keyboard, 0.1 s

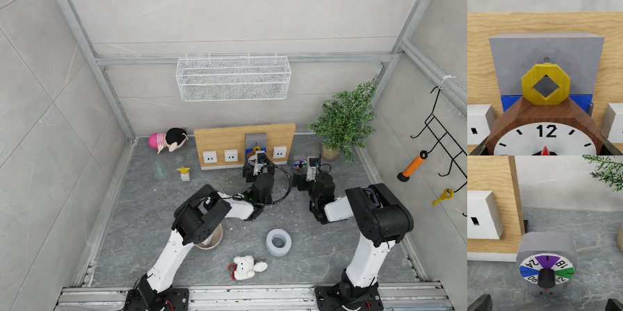R 283 793 587, -8 27 96, 100 0 9, 87. L 81 730 597, -8 1 100, 100 2 8, 76. Camera 879, -1 76 65, 100 1 0

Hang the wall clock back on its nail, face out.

L> w1 x11
